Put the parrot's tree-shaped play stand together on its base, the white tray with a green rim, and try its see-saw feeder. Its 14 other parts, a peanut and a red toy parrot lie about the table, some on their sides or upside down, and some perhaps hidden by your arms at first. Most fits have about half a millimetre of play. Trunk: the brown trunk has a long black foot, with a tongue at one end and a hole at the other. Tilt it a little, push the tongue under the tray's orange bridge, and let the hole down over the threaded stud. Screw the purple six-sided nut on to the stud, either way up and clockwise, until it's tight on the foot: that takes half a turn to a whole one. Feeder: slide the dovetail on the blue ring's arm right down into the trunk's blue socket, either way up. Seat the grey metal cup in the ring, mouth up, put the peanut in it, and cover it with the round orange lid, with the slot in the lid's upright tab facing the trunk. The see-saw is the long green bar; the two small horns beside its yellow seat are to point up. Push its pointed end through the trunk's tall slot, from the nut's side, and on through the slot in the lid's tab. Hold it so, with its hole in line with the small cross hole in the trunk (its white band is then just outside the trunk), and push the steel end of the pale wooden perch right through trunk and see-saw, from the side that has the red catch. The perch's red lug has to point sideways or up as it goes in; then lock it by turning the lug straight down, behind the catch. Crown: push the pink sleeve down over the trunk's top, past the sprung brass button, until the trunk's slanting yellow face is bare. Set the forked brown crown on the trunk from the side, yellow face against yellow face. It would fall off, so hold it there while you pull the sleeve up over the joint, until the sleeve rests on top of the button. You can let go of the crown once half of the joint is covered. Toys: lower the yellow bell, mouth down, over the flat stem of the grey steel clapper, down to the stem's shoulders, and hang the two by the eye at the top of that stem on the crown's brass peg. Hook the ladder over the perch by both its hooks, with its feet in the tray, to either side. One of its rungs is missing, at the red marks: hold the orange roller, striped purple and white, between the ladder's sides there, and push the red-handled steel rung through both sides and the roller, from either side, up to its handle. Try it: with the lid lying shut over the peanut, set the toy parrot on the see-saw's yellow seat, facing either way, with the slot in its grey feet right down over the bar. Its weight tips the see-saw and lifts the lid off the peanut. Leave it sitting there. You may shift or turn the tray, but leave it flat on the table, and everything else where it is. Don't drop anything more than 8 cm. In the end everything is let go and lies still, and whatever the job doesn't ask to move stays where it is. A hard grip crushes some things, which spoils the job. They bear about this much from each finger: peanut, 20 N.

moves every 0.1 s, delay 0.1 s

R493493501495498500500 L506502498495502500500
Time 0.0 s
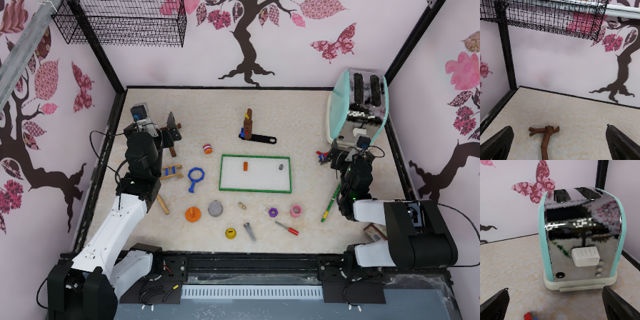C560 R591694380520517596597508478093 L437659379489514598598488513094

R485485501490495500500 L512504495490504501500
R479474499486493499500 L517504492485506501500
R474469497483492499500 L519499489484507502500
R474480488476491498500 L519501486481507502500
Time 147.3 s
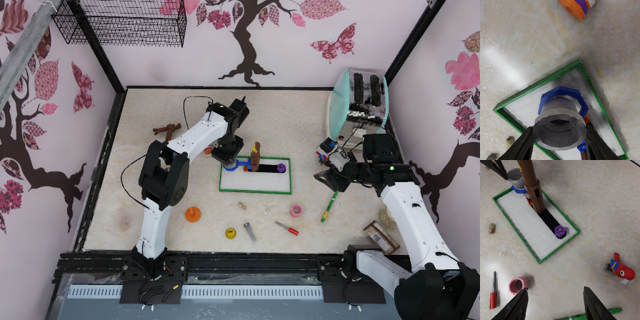C560 R560686350449574543565500576056 L490713372505600500554497584051

L501523502
L501523502
L501523502
L501523502
L501523502
L501523502
L500508500
L499493499
L500493500497500502490
L501492502494500504490
L501494502492499505490
L499496499490499506490
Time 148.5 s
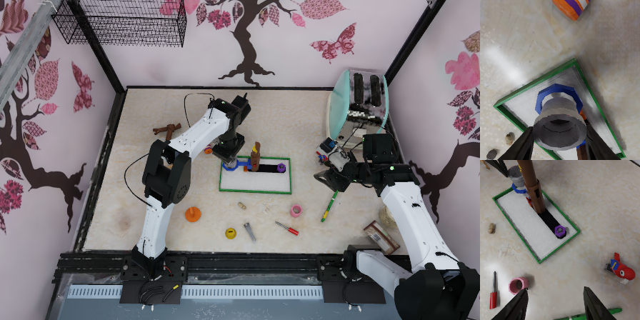C560 R560686350449574543565500576056 L491711374504600498554500584051

L496501493492499505490
L496504492494499504490
L496504491496499502490
L497504494
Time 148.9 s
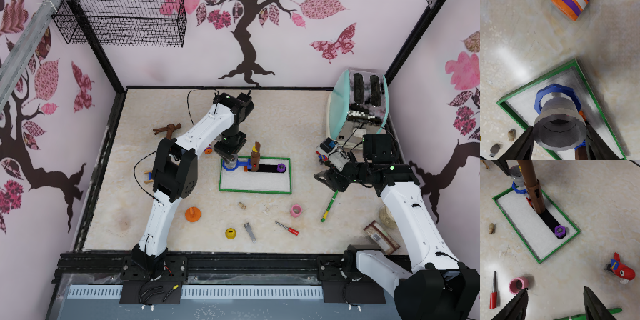C560 R560686350449574543565500576056 L491711375500600492554507584051

L498504496
L498504496
L499503497
L499503497
L499502497
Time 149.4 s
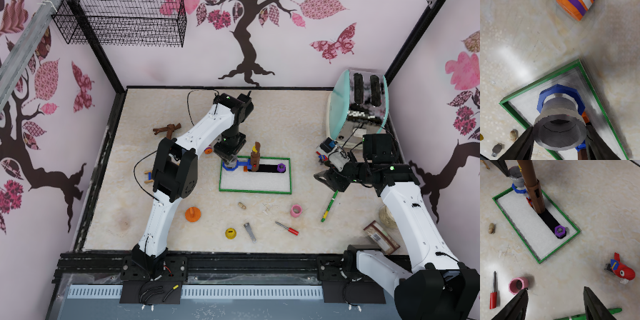C560 R560686350449574543565500576056 L490711374499600491554508584051

L500502498
hold
L502498501
L501498501
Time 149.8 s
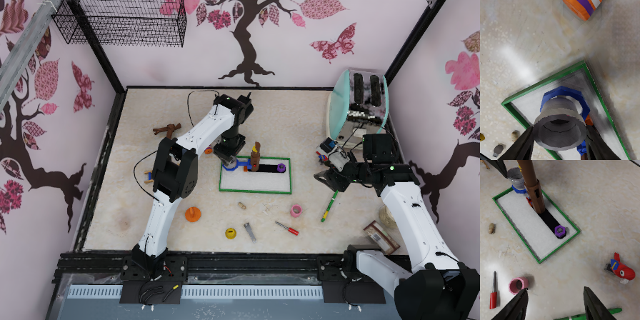C560 R560686350449574543565500576056 L490712373498599489553510584051

L501498501
L501498501
L502498501
L501498501
L501499501
L501499501
L501499501
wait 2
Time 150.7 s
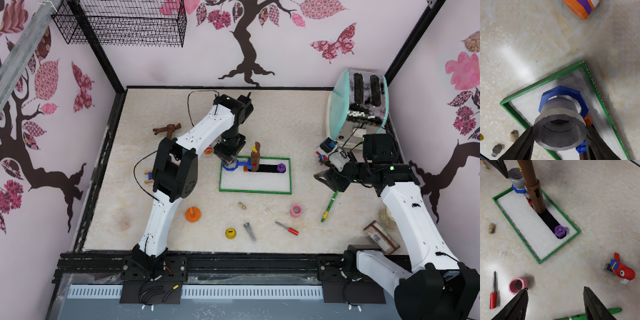C560 R560686350449574543565500576056 L490712373499599490553509584051

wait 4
L500500500
L501501501501501501490
L501502501502501500490
L501503502
L501502501503501499490
L501500501504501498490
L500499501505500498490
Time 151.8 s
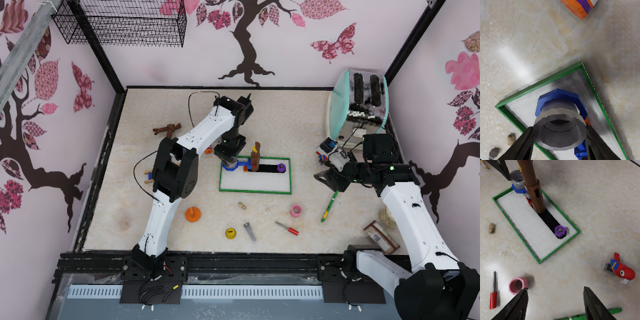C560 R560686350449574543565500576056 L490714374499600491553508584051

L500496501506500497490
L500496501507500497490
L500497500508500497490
L500500501507500497490
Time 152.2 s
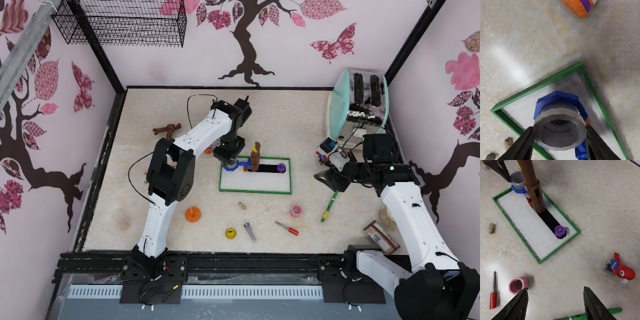C560 R560686350449574543565500576056 L490715373503600496553502585051

L500502501505500498490
L500504502503500499490
L500506502
L500504501
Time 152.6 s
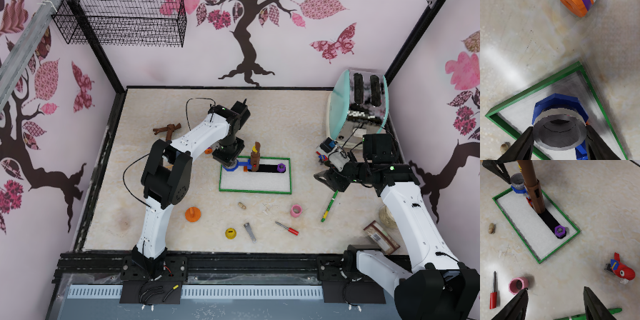C560 R560686350449574543565500576056 L490716373505600499553498584051

L500505501
L500505501
L500504501
hold
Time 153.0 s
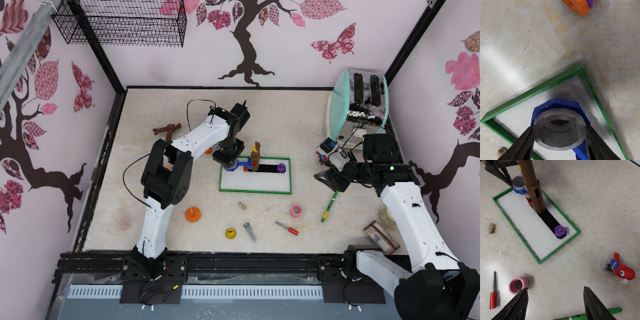C560 R560686350449574543565500576056 L490718373505600500553497584051

hold
hold
L500501501501500501525
L500501501501500501525
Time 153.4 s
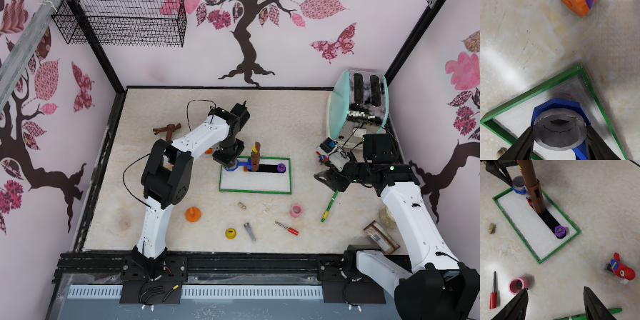C560 R560686350449574543565500576056 L490718373505600500553497584051

L500501500501500501523
L500500501501500501505
hold
L499498501
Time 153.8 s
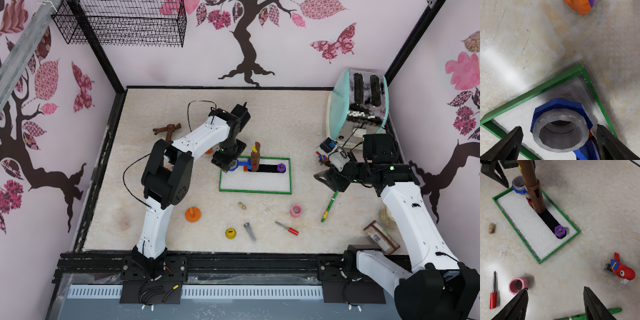C560 R560686350449574543565500576056 L490719373505600500553497584075

L500498501
L500491499
L501484497499500499500
L503478492
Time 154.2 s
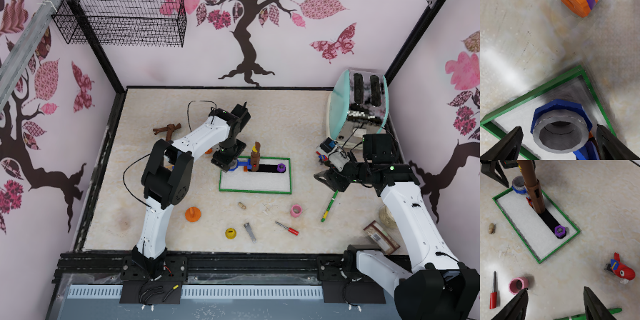C560 R560686350449574543565500576056 L490719373504600501553497585075

L505472488499501499500
L507474478499502500500
L509477471
L511485462498502501500
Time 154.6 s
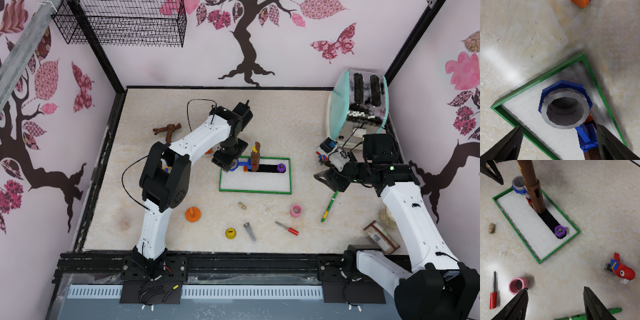C560 R560686350449574543565500576056 L492712370505600501555496584075

L510493455497501502500
L505498467497500503500
L505500468498500502465
L507501468499500502465
